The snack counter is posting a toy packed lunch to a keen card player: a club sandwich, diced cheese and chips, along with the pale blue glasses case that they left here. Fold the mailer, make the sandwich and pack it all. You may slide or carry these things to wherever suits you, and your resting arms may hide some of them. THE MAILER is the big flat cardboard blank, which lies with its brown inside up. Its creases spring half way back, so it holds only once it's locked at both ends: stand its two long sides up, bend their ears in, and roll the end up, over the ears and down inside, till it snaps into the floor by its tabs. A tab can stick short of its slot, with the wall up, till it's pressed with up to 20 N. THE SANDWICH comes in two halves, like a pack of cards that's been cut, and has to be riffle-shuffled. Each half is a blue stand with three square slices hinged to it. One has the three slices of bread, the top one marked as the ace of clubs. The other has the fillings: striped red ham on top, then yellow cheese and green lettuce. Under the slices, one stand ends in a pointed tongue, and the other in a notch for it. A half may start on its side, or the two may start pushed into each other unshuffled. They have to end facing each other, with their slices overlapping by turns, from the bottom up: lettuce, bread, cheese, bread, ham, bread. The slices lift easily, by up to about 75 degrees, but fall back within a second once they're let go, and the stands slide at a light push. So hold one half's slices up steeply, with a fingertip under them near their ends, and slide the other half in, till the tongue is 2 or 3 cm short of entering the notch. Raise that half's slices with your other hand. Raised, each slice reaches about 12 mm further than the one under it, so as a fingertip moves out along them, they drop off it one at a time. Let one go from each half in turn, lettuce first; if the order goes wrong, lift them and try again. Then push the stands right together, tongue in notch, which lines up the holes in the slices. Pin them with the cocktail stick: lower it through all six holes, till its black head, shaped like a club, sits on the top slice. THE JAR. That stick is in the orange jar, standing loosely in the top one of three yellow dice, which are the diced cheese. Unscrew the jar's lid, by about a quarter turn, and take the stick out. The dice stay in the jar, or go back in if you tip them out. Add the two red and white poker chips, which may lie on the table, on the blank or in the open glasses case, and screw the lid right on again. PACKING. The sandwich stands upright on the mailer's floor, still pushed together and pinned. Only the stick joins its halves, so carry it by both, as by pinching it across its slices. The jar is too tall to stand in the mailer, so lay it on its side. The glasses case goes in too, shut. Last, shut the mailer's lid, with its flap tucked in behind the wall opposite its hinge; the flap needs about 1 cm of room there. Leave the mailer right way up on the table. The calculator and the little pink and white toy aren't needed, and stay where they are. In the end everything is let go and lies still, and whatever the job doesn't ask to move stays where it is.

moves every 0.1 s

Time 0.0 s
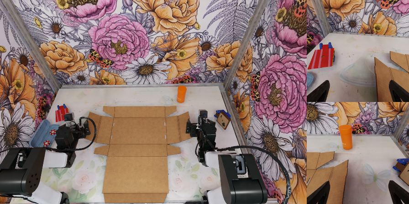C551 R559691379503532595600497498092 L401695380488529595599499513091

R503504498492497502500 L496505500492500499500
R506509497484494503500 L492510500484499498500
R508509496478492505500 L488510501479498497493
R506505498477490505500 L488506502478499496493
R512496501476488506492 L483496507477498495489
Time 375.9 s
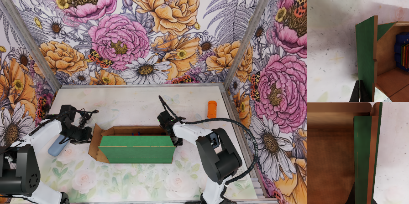C551 R524715355501599515600499499008 L428700354541590513591459493000

L516485509501490529500
L519484510503490527500
L523486511504490519500
L527490512504491512500
L517497511503491508500
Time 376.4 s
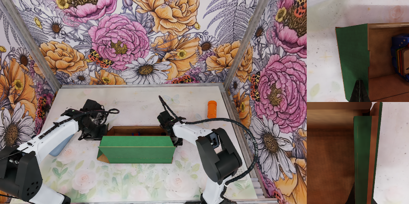C551 R524715355501599515600499499008 L441694354520597517598481493000

L515506512502491505507
L517513513502492503507
L510514513502494502521
L501513512501495501518
L490511512502495501528
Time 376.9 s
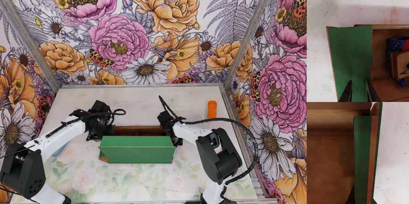C551 R524715355501599515600499499008 L446696355519597517598481496025

L486513510501496501519
L484513509501496501528
L484511508501498501518
L486509509502499499528
L488508509503499497519
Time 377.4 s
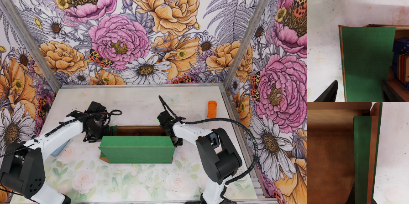C551 R524715355501599515600499499008 L442699355521597516598479499070

L494509510503500490510
L500509510503500484500
L504510509503500487495
L508510508503499493495
L514508508503499500490
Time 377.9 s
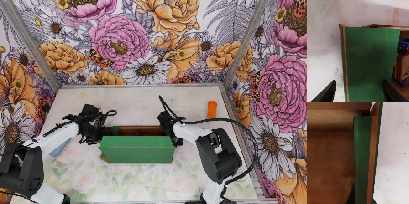C551 R524715355501599515600499499008 L443702355536592515593464499069

L517508508503497505490
L515510507503496511490
L509513508502495516492
L502514510502494521494
L497512512503494524500
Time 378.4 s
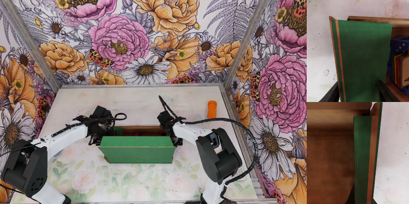C551 R524715355501599515600499499008 L449704354527595516596474497056

L495512512503494523500
L494512512503494522500
L493513512503495518495
L493514511503495515495
L492514511503496512491
